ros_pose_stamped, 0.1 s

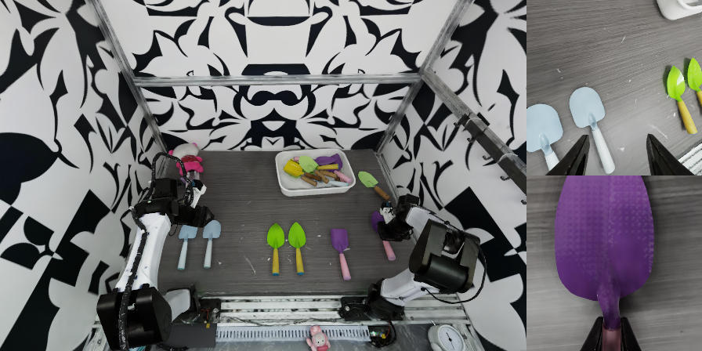R 247 -431 25, 11 -7 -99, -8 -99 6, 18. L 269 264 178, 39 -41 -83, -33 -90 29, 55. Camera -118 63 895, 62 -1 -78, -1 -100 0
right_pose: {position: {x: 0.2475, y: -0.4313, z: 0.0251}, orientation: {x: 0.997, y: -0.040, z: 0.058, w: 0.033}}
right_gripper: {position: 0.0177}
left_pose: {position: {x: 0.2688, y: 0.2645, z: 0.1776}, orientation: {x: 0.947, y: -0.128, z: 0.229, w: 0.185}}
left_gripper: {position: 0.0552}

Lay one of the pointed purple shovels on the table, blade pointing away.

right_pose: {position: {x: 0.2528, y: -0.4364, z: 0.0210}, orientation: {x: 0.995, y: -0.043, z: 0.073, w: 0.042}}
right_gripper: {position: 0.0345}
left_pose: {position: {x: 0.2689, y: 0.2645, z: 0.1777}, orientation: {x: 0.947, y: -0.128, z: 0.229, w: 0.185}}
left_gripper: {position: 0.0555}
